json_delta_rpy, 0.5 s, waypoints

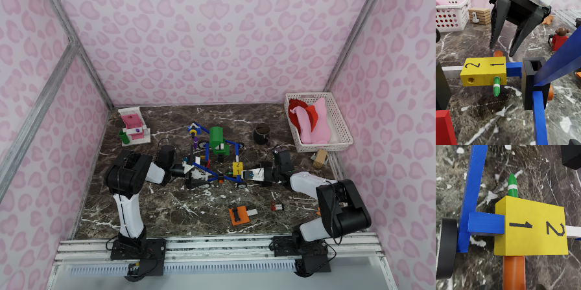R 287 -141 60, 39 64 -67, 87 -2 48, 34. L 290 51 73, -1 -98 -19, -100 1 0, 87. Camera -178 11 986, 55 -1 -83, -2 -100 0

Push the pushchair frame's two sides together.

{"right": {"position": {"x": -1.6, "y": -2.7, "z": 4.9}, "rotation": {"roll": 0.3, "pitch": -0.9, "yaw": 0.4}, "grip": 0.35}, "left": {"rotation": {"roll": 0.0, "pitch": 0.1, "yaw": 0.0}, "grip": 0.90}}
